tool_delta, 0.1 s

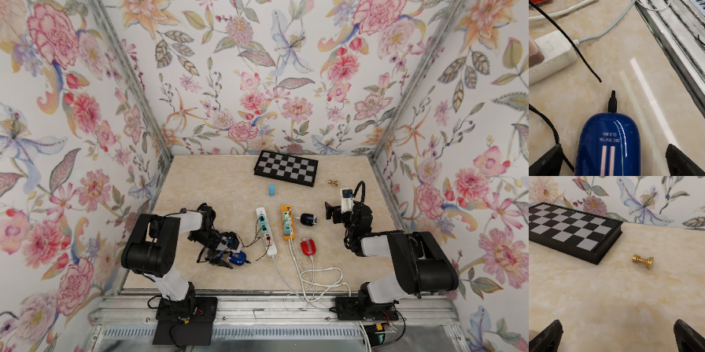R 304 787 511, -11 35 93, 99 -3 13, 94. L -121 850 310, 70 67 -25, -34 0 -94, 84. Camera 890, -1 77 64, 100 1 0

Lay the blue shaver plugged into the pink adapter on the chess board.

R522456503520502493500 L489496511497500504499
